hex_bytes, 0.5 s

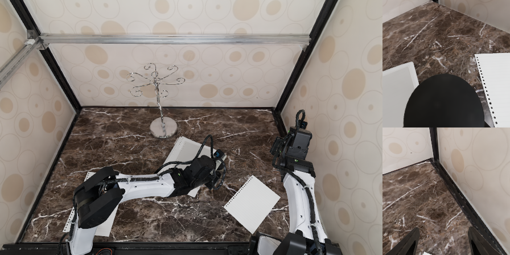R 378 664 462, 38 60 71, 88 0 -48, 65. L 115 775 418, 61 58 54, 66 1 -75, 42. Camera 886, 1 77 64, 100 -1 0

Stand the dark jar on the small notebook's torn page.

80080080080080080050D818B3A9236967FB8E7A8F
